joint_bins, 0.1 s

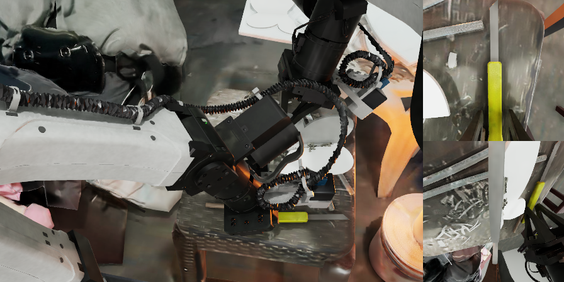R joints 25 120 100 -84 -23 103, 286 -21 96, -37 27 -89, -93 -20 32, 0. L joints -50 84 39 -25 9 29, 165 -8 17, 9 -35 -93, -99 -17 -3, 28. Camera -59 -22 582, 51 19 -84, 20 -98 -10

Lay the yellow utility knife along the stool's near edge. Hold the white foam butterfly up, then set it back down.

128 128 128 128 128 128 0 128 125 127 127 128 128 74
